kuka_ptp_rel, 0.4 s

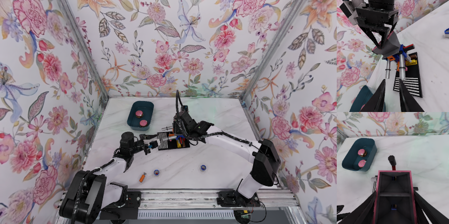R joints 49 97 78 -30 24 35, 345 -8 191, 69 18 -70, 13 -98 -12, 66. L joints -13 69 17 34 43 54, 277 124 156, 54 -81 -23, -71 -29 -64, 28. Camera -124 71 882, 63 -1 -77, 0 -100 1

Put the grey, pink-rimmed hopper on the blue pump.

R: PTP_REL {A1 1.45, A2 2.53, A3 2.96, A4 -3.11, A5 3.48, A6 -0.74}
R: GRIP(62.5)
L: GRIP(28.8)
